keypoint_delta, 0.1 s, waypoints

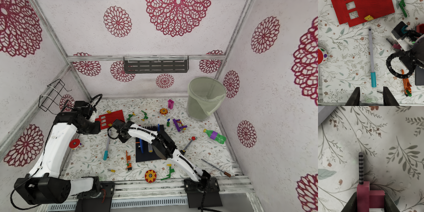R -248 866 434, -27 94 22, 67 2 75, 35. L -365 650 371, -1 95 31, 100 0 4, 30. Camera 884, 0 76 65, 100 0 0

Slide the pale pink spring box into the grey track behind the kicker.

R499480500526501526478499474 L500500501495501500504501500
